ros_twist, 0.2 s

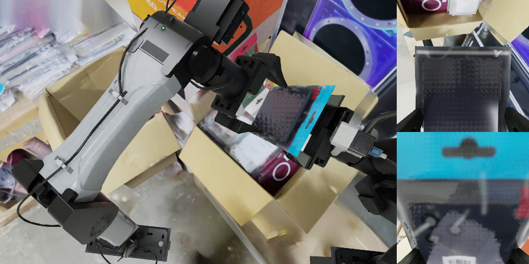R 217 -3 782, 24 92 32, 83 -36 42, 81. L 247 17 751, -6 -76 -65, 83 -39 39, 91. Camera -3 101 1200, 39 7 -92, 11 -99 -3

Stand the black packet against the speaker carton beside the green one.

right_twist: {linear: {x: -0.008, y: -0.006, z: -0.007}, angular: {x: 0.00, y: 0.00, z: 0.00}}
right_gripper: {position: 0.068}
left_twist: {linear: {x: 0.003, y: 0.061, z: 0.019}, angular: {x: 0.01, y: -0.07, z: -0.03}}
left_gripper: {position: 0.092}
